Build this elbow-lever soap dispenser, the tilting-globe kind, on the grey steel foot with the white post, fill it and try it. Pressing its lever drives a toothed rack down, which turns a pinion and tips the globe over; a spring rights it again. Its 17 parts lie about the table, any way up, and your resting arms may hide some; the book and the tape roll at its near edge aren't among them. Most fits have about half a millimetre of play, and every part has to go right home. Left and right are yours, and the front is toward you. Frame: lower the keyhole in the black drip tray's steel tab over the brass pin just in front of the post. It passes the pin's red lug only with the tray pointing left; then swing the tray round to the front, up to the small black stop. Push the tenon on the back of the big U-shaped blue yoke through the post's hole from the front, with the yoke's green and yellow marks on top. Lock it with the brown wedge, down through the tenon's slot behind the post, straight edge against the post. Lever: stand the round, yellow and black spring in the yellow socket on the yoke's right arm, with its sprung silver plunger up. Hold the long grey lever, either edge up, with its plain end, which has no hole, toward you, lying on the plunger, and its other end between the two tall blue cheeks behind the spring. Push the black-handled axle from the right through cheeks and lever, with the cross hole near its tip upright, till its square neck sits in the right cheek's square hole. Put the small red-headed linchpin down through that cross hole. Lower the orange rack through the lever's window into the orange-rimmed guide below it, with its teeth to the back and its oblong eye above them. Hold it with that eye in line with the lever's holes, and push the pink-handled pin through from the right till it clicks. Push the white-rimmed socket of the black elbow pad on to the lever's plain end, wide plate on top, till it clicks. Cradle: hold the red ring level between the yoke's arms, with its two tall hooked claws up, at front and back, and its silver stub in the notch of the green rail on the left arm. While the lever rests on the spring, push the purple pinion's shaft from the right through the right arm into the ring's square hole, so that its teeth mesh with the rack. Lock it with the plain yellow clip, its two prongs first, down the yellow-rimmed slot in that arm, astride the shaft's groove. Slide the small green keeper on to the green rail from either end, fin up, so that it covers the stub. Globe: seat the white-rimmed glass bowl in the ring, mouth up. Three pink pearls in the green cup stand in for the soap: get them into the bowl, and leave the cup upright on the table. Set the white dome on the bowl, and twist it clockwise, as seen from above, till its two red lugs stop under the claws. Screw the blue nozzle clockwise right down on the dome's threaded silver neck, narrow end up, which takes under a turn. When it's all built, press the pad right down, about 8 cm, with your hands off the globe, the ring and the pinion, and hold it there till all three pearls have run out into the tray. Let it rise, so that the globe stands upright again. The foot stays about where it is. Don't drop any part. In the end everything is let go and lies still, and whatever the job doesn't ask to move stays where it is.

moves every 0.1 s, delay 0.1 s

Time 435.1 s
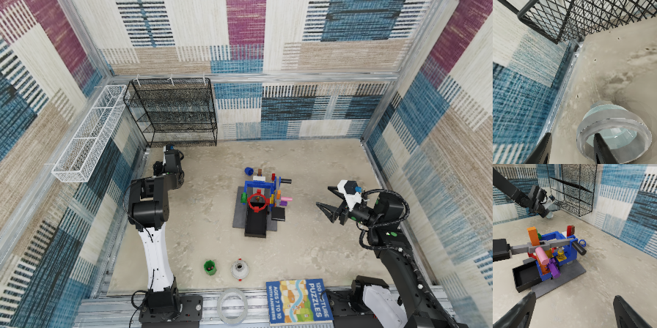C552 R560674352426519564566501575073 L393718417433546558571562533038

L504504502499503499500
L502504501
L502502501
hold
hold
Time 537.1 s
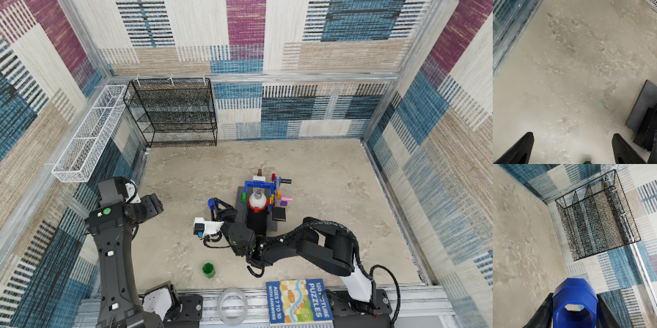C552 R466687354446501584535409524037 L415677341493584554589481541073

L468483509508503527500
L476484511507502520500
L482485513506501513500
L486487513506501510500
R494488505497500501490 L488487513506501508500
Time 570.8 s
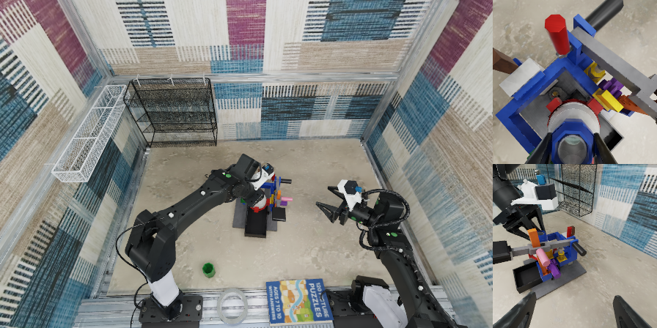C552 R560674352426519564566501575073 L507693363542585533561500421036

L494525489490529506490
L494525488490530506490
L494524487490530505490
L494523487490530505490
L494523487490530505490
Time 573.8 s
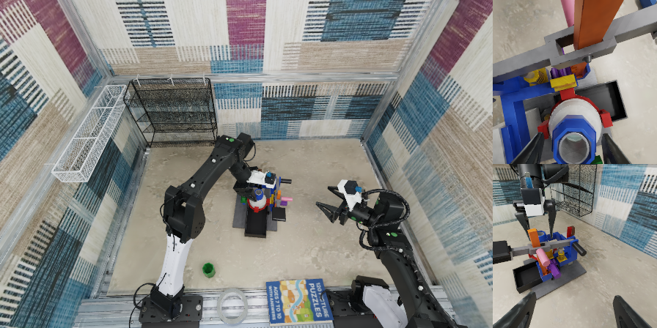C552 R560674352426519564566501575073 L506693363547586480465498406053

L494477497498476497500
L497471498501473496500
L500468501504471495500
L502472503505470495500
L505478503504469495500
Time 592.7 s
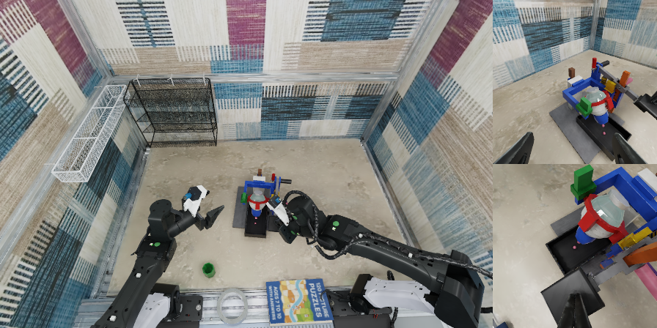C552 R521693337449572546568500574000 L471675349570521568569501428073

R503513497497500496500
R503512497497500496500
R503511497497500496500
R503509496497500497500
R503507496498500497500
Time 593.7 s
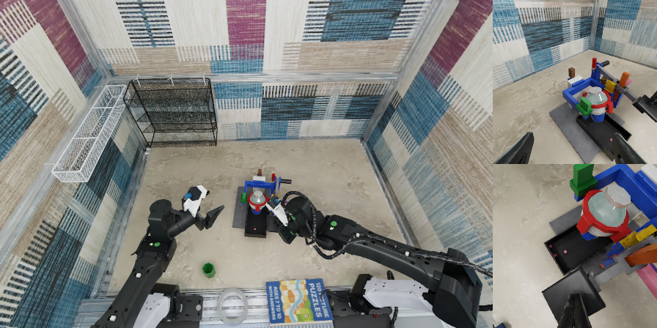C552 R521694338450573546568500573000 L471675349570521568569501428073

R503506496498500498500
R503506496498499498500
R503506496498499498500
R503506496498499498500
R503506496498499498500
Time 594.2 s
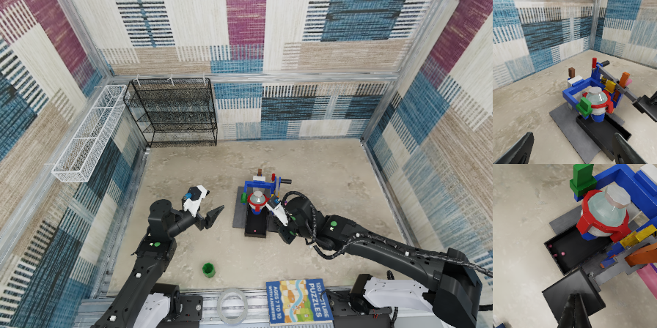C552 R521694338450573546568500573000 L471675349570521568569501428073

R503506496498499498500
R503506496498499498500
R503506496498499498500
R503506496498499498500
R503506496498499498500
R503506496498499497500
R503506496498499497500
R503506496498499498500
R503506496498499498500
R503506496498499497500
R503506496498499497500
R503506496498499498500
R503506496498499498500
R503506496498499498500
R503506496498499498500
R503506496498499498500
R503506496498499498500
R503506496498499498500
R503506496498499497500
R503506496498499498500
R503506496498499498500
R503506496498499498500
R503506496498499497500
R503497495497499497500
R503487494498499497500
R503491494498499498500
R502495497
R501497500
R500499501
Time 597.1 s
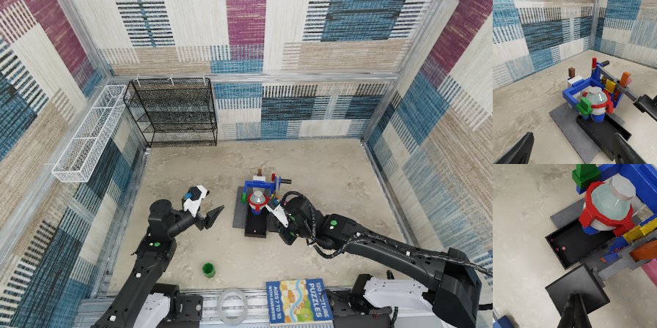C552 R522695336453576544567500574000 L471675349570521568569501428073

R499502502
R500504502
R500504502
R501504502
R501504502
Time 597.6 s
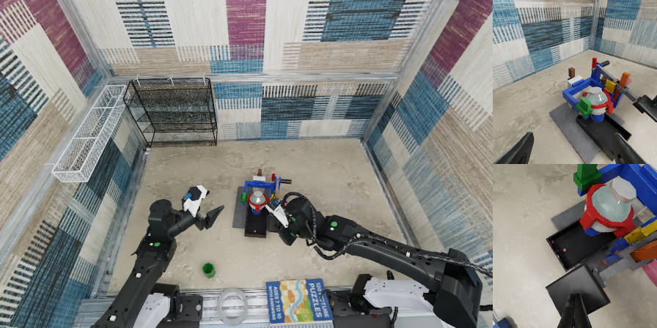C552 R521695336451575544567500574000 L471675349570521568569501428073

R501504502
R502504501
R502504501
R502504502
R502504502
R502504502
R502504501
R502504501
R502504501
R502504501
R502504501
R502504501
R502504502
R502504502
R502504502
R502504501
R502504501
R502504502
R502504502
R502504502
R502504501
R502504501
R502504501
R502504502
R502504502
R502504502
R502504502
R502504502
R502504502
R502501500
R501497499
R502492499
R502486499
R503481500
R503476502
R502472504
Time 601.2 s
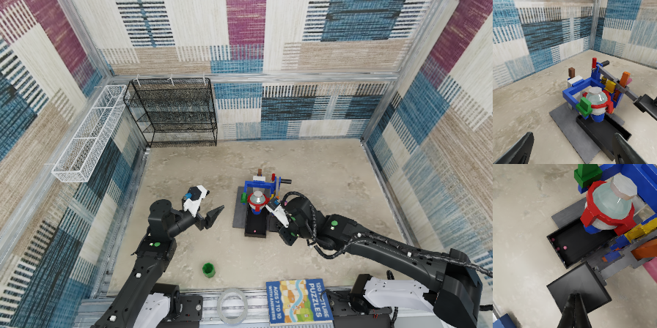C552 R522693335452577543567500574000 L471675349570521568569501428073

R501470505
R500468506
R500467506503500503500
R500467507503500503500
R501468508503500503500
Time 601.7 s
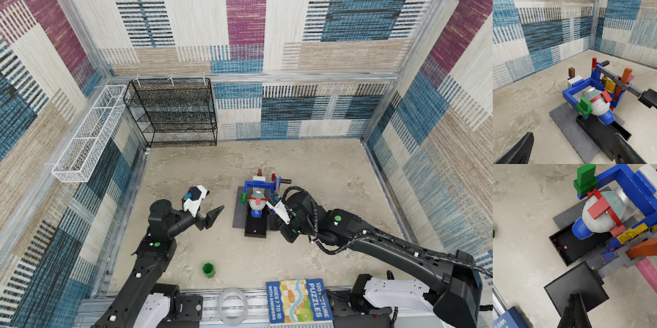C552 R522688335453578542567500574000 L471675349570521568569501428073

R500468508503500503500
R500468509503499503500
R500468509503499503500
R500468509503499503500
R500473507503499503500
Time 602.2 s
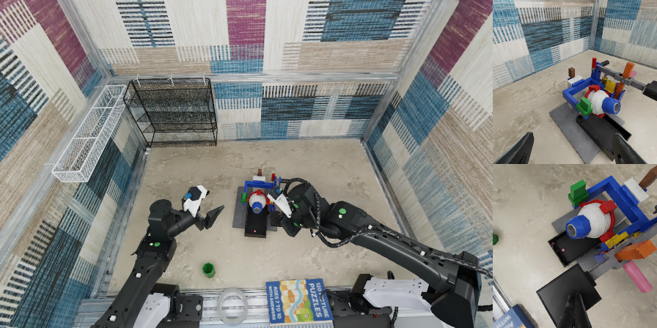C552 R523680338454578543568500573000 L471675349570521568569501428073

R499478505503498503500
R499478504503498503500
R499473505503498503500
R509466506503499507500
R519463505504500512500
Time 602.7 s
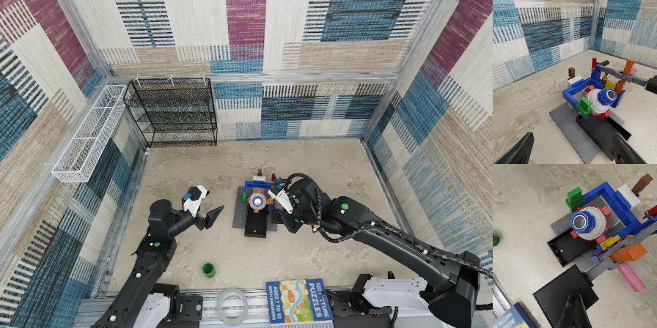C552 R524678339454578543568500573000 L471675349570521568569501428073

R530460501505500516540
R534455495507498519540
R533455491510496521540
R531457490512495523534
R518465490511493519527
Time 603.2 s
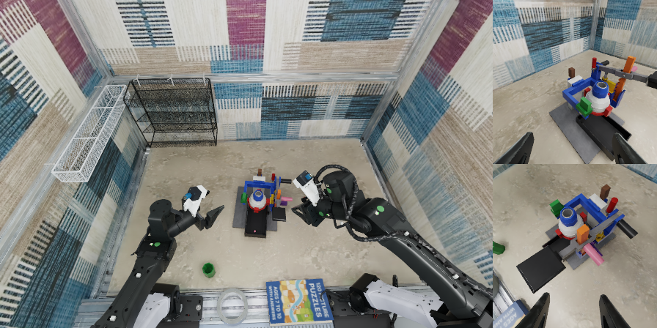C552 R541668340445567549574511567063 L471675349570521568569501428073

R512471500516492519511
R509476509520491519500
R514486520524493518500
R513485526528492517500
R507481525530490514500
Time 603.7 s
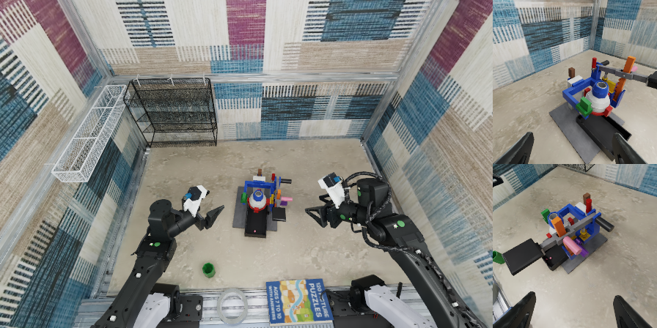C552 R552673344436553556573520565073 L471675349570521568569501428073

R505478521531490511500
R505476516530490508500
R505476512528491506500
R506477510525492504500
R502476507522493502500
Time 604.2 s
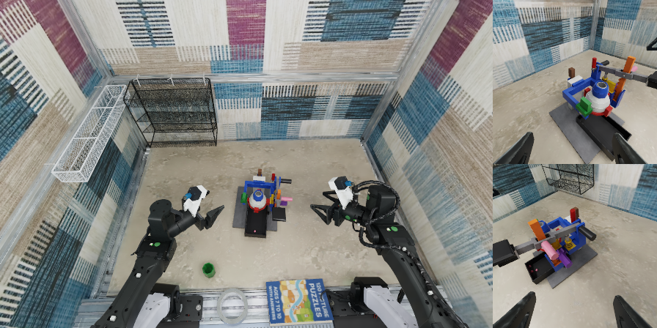C552 R556677350430537561570516570073 L471675349570521568569501428073

R502477504520494501500
R502478502519494501500
R504481502517495501500
R503482501517496500500
R503482501516496500500
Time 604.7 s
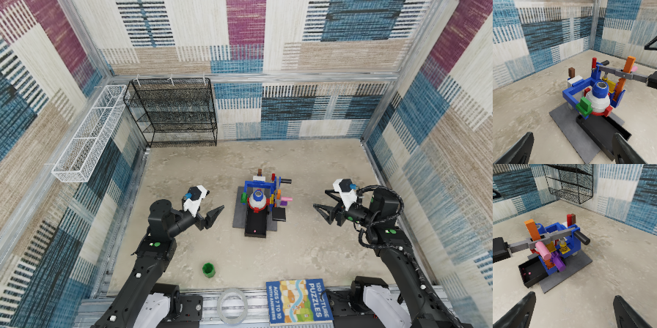C552 R559678352428529563568511572073 L471675349570521568569501428073

R503483501516496500500
R502480501515496499500
R500480500513496499500
R499478500512496499500
R499480500511497499500
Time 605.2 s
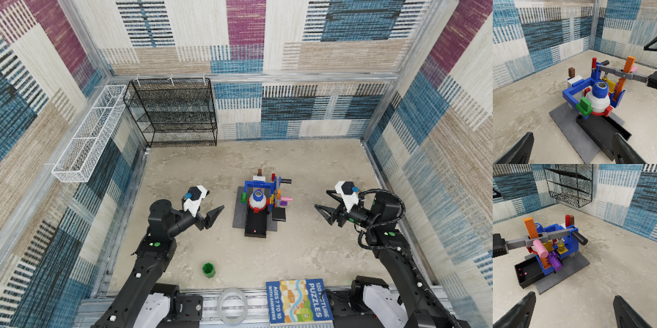C552 R560679352427525564567508573073 L471675349570521568569501428073

R499481500510497499500
R499481500510497499500
R499483500509497499500
R500486500507498499500
R500489500505499499500
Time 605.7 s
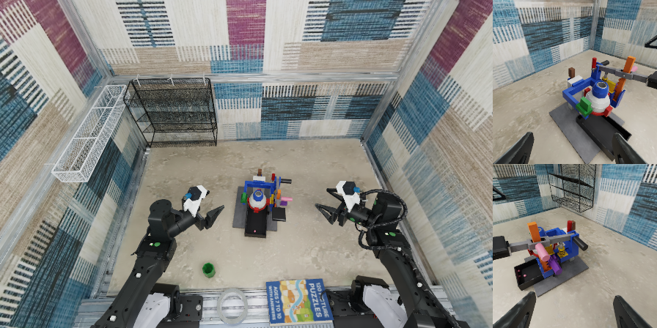C552 R560676352426521564565503576073 L471675349570521568569501428073

R500492501503500499500
R500494501
R500497501
hold
hold
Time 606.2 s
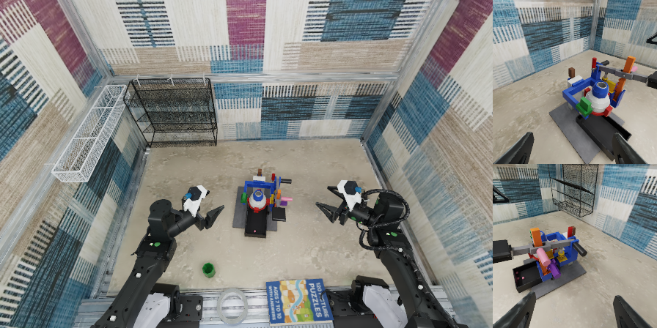C552 R560674352425519564565500576073 L471675349570521568569501428073

hold
R501502501
R501502501
R501502501
hold
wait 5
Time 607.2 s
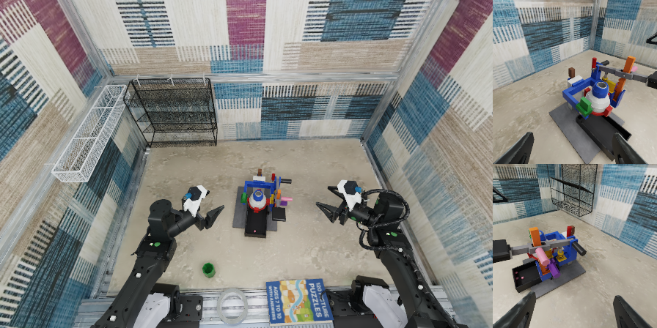C552 R560674352426519564566500575073 L471675349570521568569501428073

hold
hold
hold
hold
hold
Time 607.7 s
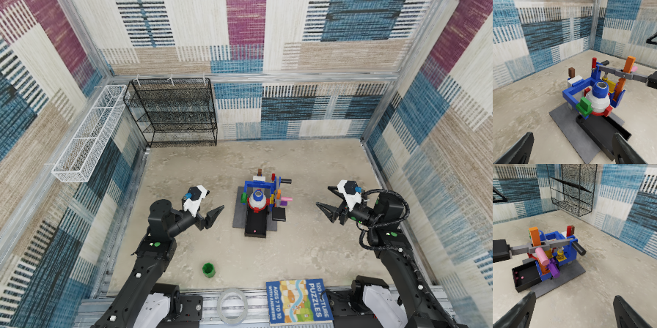C552 R560674352426519564566500575073 L471675349570521568569501428073

hold
hold
hold
hold
hold
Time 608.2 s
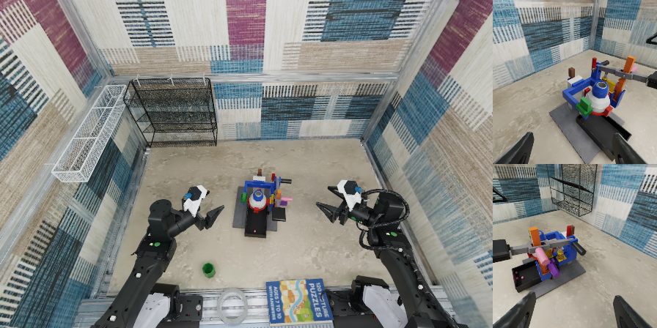C552 R560674352426520564566500575073 L471675349570521568569501428073

done
